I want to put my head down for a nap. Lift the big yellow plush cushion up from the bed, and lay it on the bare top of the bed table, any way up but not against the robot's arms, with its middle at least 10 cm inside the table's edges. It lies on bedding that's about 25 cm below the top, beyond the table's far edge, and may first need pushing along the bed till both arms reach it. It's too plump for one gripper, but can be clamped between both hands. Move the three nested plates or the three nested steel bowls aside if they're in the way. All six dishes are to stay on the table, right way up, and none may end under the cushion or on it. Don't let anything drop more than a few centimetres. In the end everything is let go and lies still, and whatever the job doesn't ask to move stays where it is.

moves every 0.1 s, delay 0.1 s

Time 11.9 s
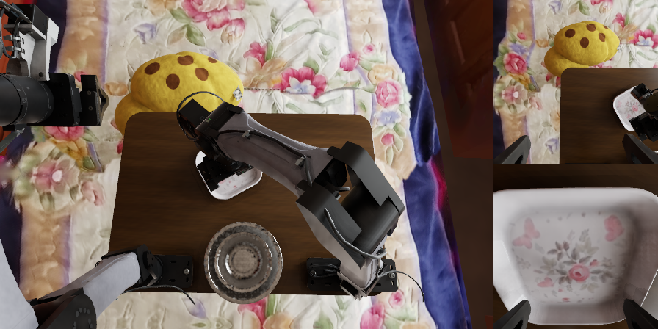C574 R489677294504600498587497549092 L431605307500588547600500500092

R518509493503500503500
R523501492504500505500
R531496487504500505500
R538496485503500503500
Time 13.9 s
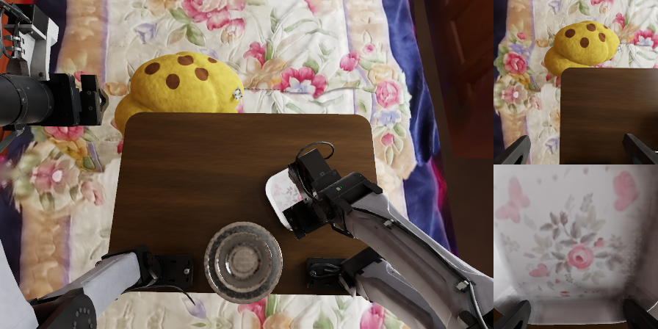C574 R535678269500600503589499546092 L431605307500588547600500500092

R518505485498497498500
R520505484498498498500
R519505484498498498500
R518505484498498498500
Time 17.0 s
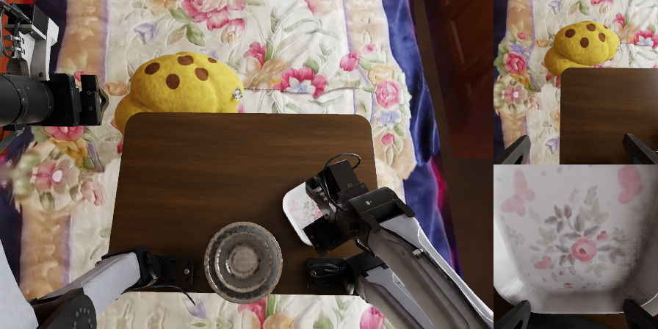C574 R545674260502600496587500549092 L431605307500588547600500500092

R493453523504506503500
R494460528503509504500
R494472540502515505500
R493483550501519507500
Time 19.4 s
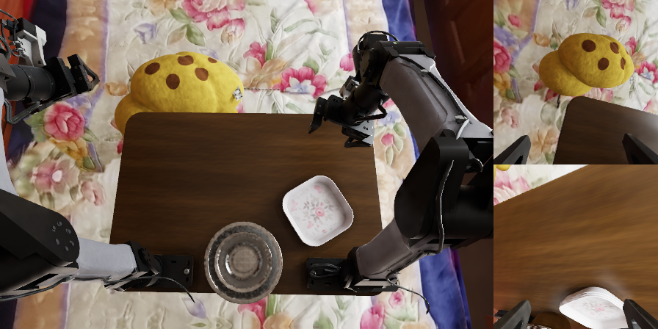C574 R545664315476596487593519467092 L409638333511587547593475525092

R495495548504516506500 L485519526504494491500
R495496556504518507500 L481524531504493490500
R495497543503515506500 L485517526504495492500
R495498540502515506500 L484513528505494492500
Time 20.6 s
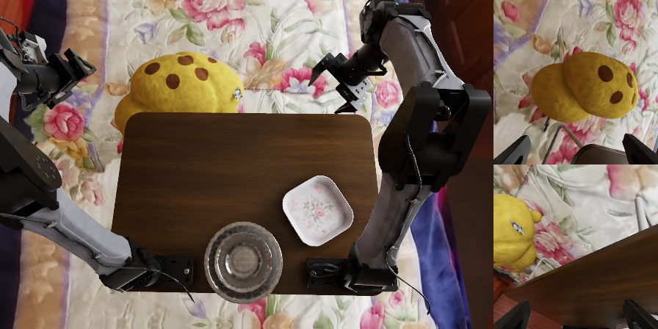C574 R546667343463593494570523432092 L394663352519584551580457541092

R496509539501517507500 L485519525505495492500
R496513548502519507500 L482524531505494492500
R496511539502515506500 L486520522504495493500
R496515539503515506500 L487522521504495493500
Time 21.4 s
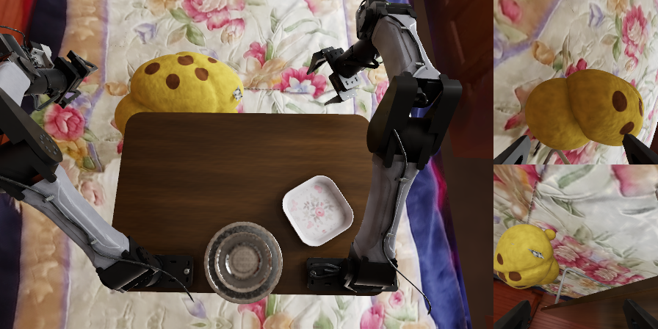C574 R546679355457590496547519414092 L386680364522581554570448549092

R497525543507516506500 L489525518504496493500
R497531549507517506500 L486530523505495493500
R498526545508514505500 L489526517504496494500
R498529543508513505500 L491529515503496494500
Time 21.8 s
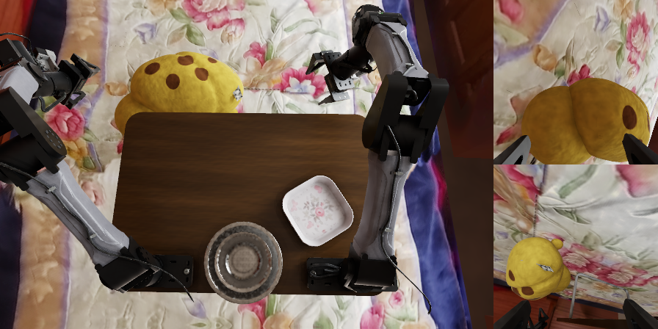C574 R546688360454589499534517407092 L384690368524580555566445551092

R498529541508513505500 L491529516504497494500
R498534543508514505500 L488532521505497494500
R498529539509512505500 L491527515504497494500
R498531536508512505500 L493530512503497494500
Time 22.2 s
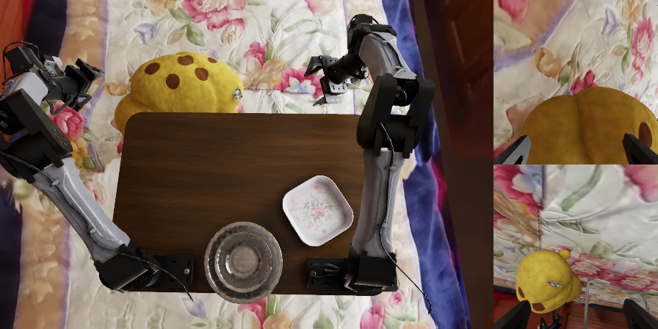C574 R546699364453588502523515404092 L381700372525579556562442553092

R498531536509512505500 L494531511503497494500
R498535535509511505500 L492532515504497495500
R498533533508510505500 L494530512503498495500
R498527532509509504500 L496527508502498495500
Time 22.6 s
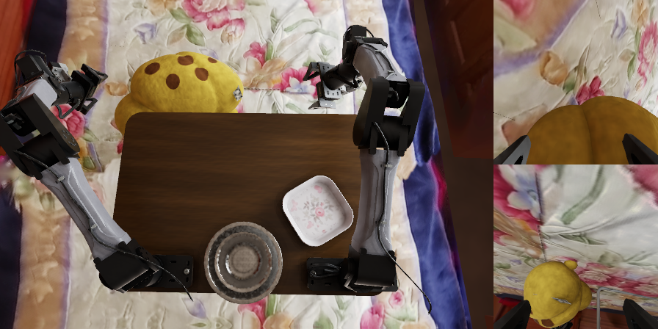C574 R546710367451587505514513402092 L380710375525578557558440555092

R498518533510508504500 L496521507503499495500
R498512534511506504500 L496516507503499496500
R498511532511505504500 L497514506503499496500
R498510529510505503500 L498513504503499496500
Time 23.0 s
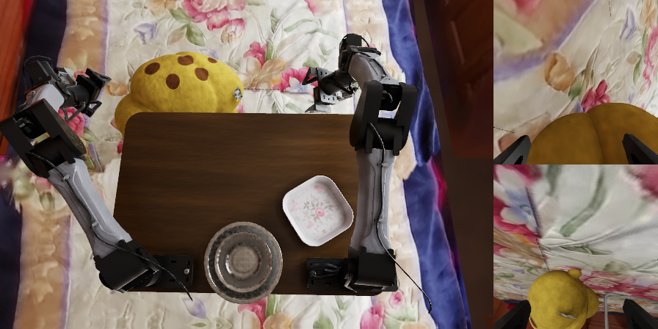C574 R546717369451587507508513401092 L379717377526577558556439556092

R498509526509505503500 L498512504503499496500
R498508526509504503500 L498512504503500497500
R498509526509504503500 L497511504503500497500
R498510525509504503500 L498511503502500497500
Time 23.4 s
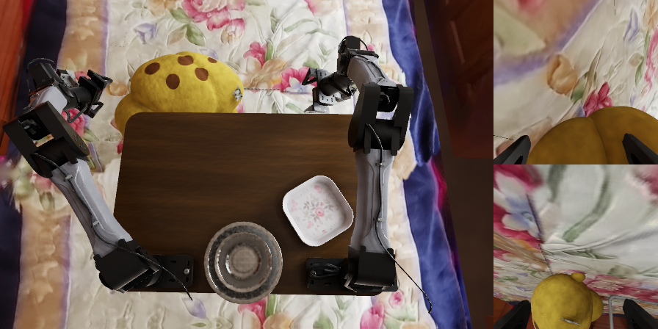C574 R546720370451587509504513401092 L379720378526577558555439556092

R498507525509503503500 L498509502502500497500
R498503525509502503500 L499508501502500497500
R498500525510502503500 L500506500501500496500
R498499522509502503500 L500505500501500496500
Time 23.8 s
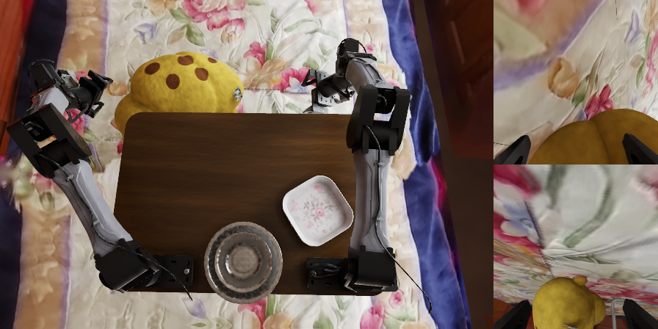C574 R546723371451586510503513401092 L378722378526577559555438556092

R497499521509502503500 L500505499501500496500
R497499520508501503500 L501506497501500496500
R498499518508501502500 L502507496500500497500
R499500514506501501500 L501505498
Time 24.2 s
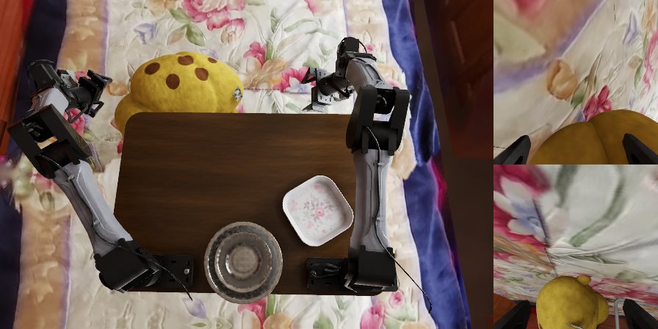C574 R546723373450585513502516401092 L378722379527575560554437555092

R499499508504500501500 L501503499
R500500504
hold
L500498501
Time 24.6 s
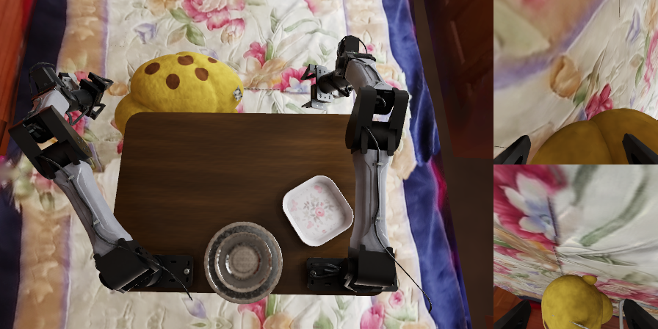C574 R546723376448584517501520402092 L379723378528575560553436556092

L499498502
L500498502
L499498501
L499498501
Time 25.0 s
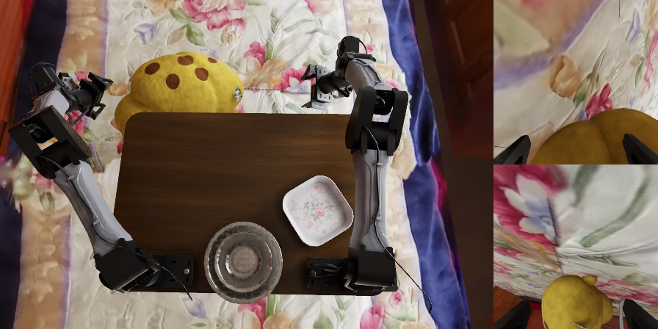C574 R546723376449584517501521402092 L379723378528575560553436556092

L499498501
L499498501
L499498501
L509506504498500499500
L518514506496500498500
L529522508494501497500
L541530505491501496500
L538528501491501496500
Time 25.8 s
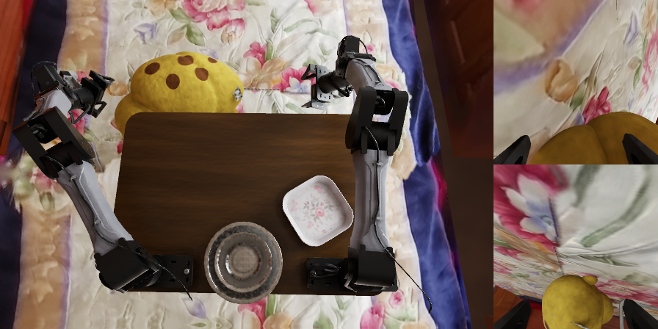C574 R546723376449584517501521402092 L381725381528574560552435555092

L537522496491502495500
L534516493492502495500
L537514491493503494500
L542514488492504493500
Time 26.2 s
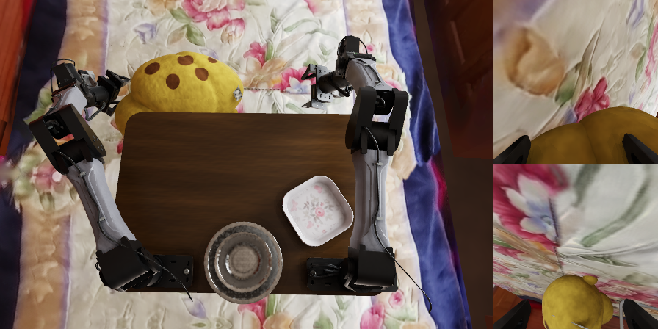C574 R546723376449584517501521402092 L390728383532575558552435555092

L553512491492506493500
L563511493491509493500
L573510496491511493500
L578509497491512493500
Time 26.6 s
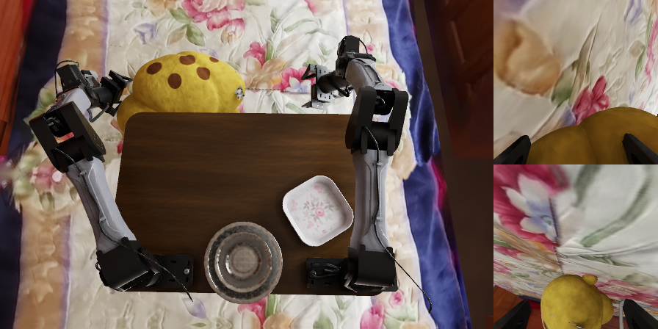C574 R546723376449584517501521402092 L395730384533575558555435553092

L578507497491512493500
L574503498492511493500
L566500498494511494500
L563500497494511495500
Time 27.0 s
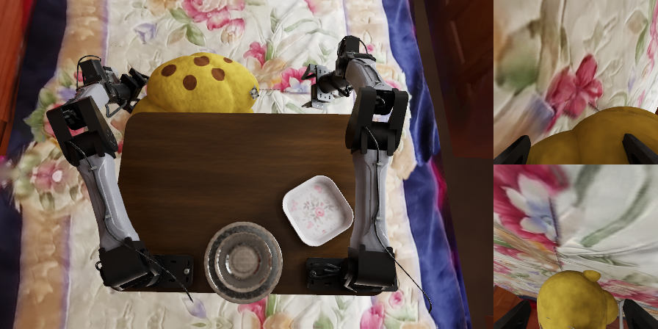C574 R546723376449584517501521402092 L409731386538575554556435551092

L562499497495511496500
L563498497495512496500
L564498497495512497500
L564498497495512497500
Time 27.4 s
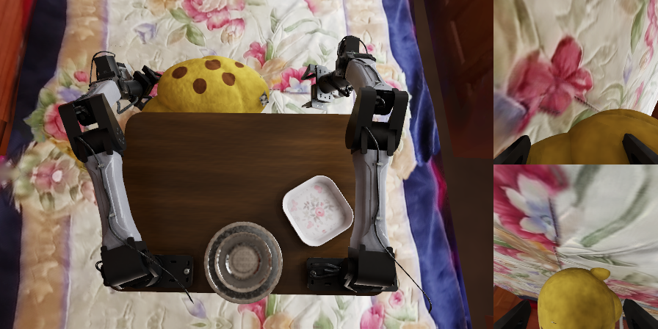C574 R546723376449584517501521402092 L419731388542575551559435548092

L558497497495511497500
L552497497495510497500
L527494493493505497500
L506493489491500496500
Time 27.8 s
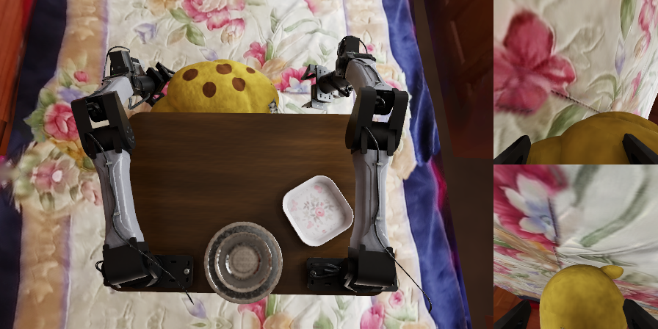C574 R546723376448584517501521402092 L429730391545574549562434543092

L487493483489495496500
L473489482488491496500
L463485481487489496500
L469483486489491497500
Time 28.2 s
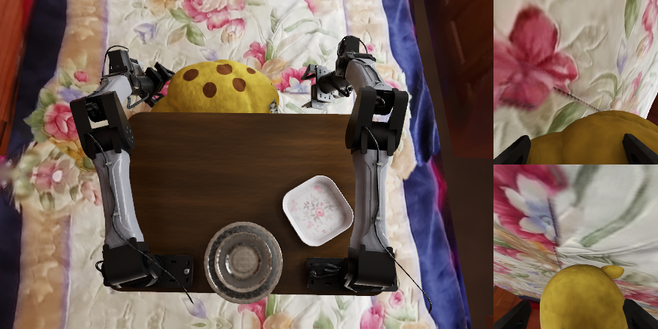C574 R546723376448584517501521402092 L427730388545576547559436549092

L469478488489488496500
L470472490488486495500
L475473487485483494500
L479472486483481492500
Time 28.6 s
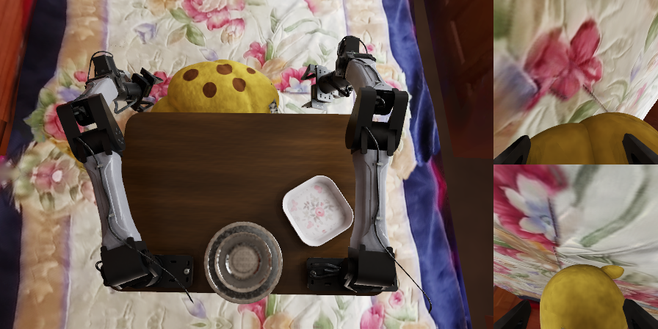C574 R546723376448584517501521402092 L417732383544579543548439563092

L482472485482480492500
L486474483481479492500
L487475481481479491500
L487477479480479491500
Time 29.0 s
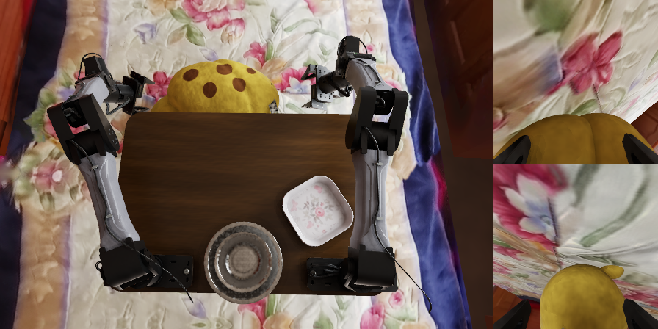C574 R546723376448584517501521402092 L413730379544581539529446579092

L487481475478479491500
L489485472477479490500
L492484477482484493500
L493483480483486494500
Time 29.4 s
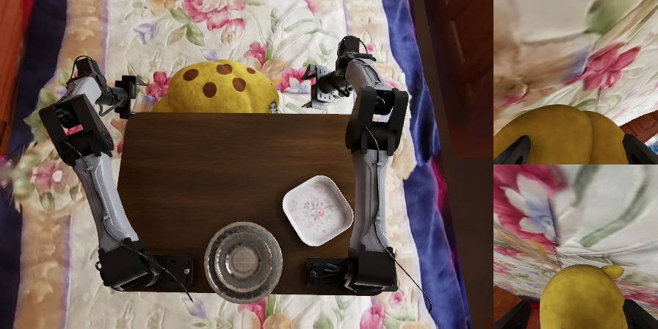C574 R546723376448584517501521402092 L409729374545582535508457590092

L494482481484487494500
L494481481485488495500
L494481485487490496500
L494480486488491496500
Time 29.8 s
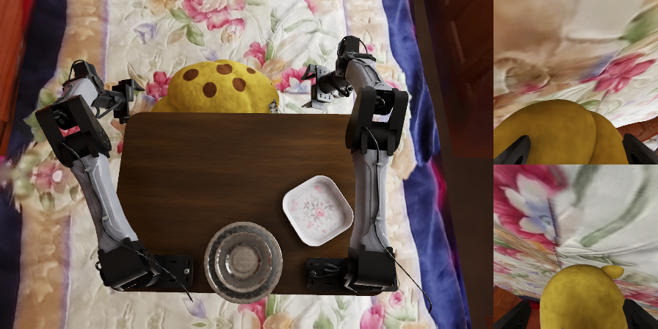C574 R546723376448584517501521402092 L408730370547583531495468594092

L494480486488491496500
L494479486488491496500
L494479487489491496500
L495479490491493497500
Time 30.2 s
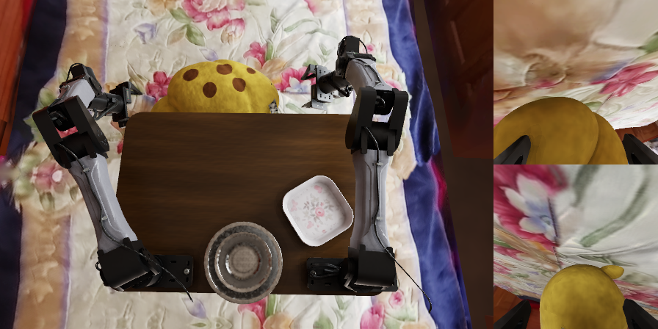C574 R546723376448584517501521402092 L407730366548583528487476596092

L496479493493496499500
L498478495495498499500
L498478496495498500500
L498478496496499500500
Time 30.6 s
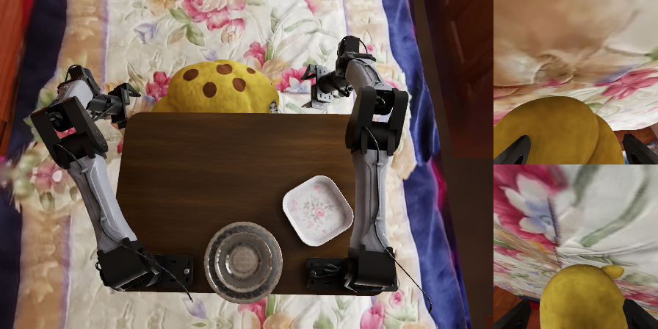C574 R546723376448584517501521402092 L407730365548583527483479596092

L498478497496499500500
L498480497497499500500
L498485498
L498492496
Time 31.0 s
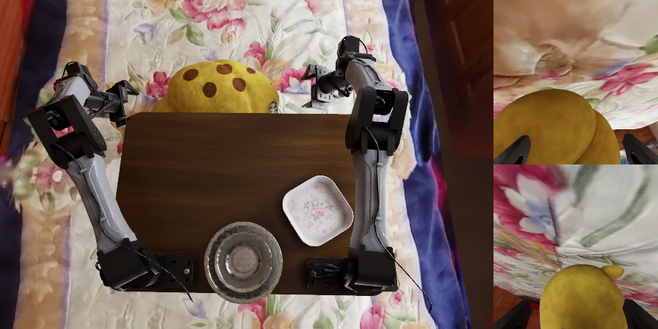C574 R546723376448584517501521402092 L406724366548583527482480596092

L500501494497500500500
L500506494497500500500
L501506496
L501505498
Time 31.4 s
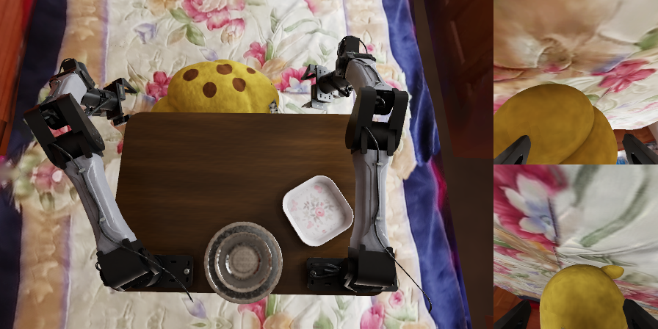C574 R546723376448584517501521402092 L406723365548584525481482597092

L501505499
L501505499
L501505499
L501505500
L501505500
L501505500
L501505499
L501505499
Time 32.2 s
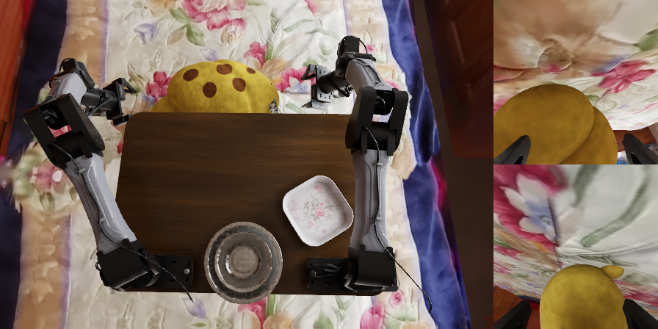C574 R546723376449584517501521402092 L406723365548584525481482597092

L501505499
R493504502501500501500 L499511492497500499500
R487508504502499502500 L496518485494500499500
R475515506503498503500 L495530475490500498500
R466523509505498505500 L495538465486501498500
R466520506504498505500 L498532468488501498500
